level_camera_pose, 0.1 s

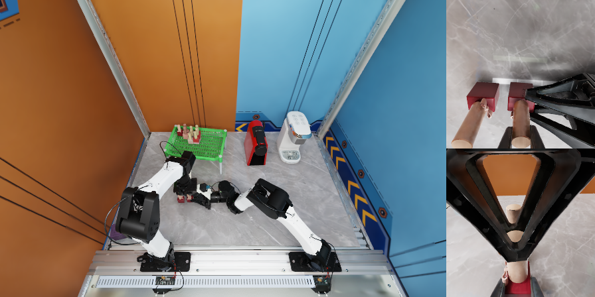R -156 862 396, -99 11 2, 2 2 100, 22. L -172 816 395, 1 100 0, 100 -1 6, 16. Camera 892, 0 77 64, 100 1 0
R461715349401511502502502600022 L457704349501600500600499506016

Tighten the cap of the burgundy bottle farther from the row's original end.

R461715349401512500501502600000 L457704349503600501597497477000
